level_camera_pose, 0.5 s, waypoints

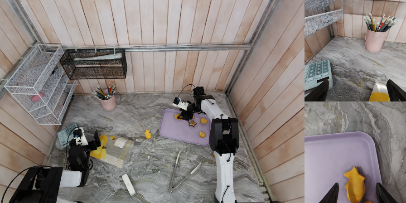R 161 846 597, -55 80 25, 36 -5 93, 58. L -363 780 423, -17 19 97, 98 -5 18, 93. Camera 894, -1 77 64, 100 2 0
R540712399445580525536495593058 L409695356483519597598495518093

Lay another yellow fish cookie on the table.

R540719399448582523540500592054
